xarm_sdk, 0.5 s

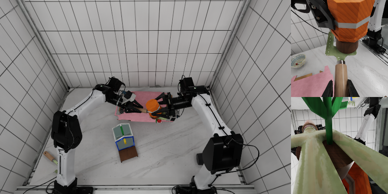R 298 -99 329, -8 97 -22, -100 -6 6, 62. L 350 -25 248, -26 -93 -25, -95 30 -12, 23. Camera -130 -64 898, 66 1 -75, 0 -100 -1
right.set_servo_cartesian([297.5, -98.6, 328.9, 164.8, 76.7, -101.0])
right.set_gripper_position(574)
left.set_servo_cartesian([349.6, -25.4, 248.3, -154.5, -74.1, -132.2])
left.set_gripper_position(208)

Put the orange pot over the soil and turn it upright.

right.set_servo_cartesian([297.6, -91.9, 330.0, 188.7, 79.7, -77.0])
right.set_gripper_position(197)
left.set_servo_cartesian([349.2, -25.9, 248.9, -154.5, -74.2, -132.1])
left.set_gripper_position(0)
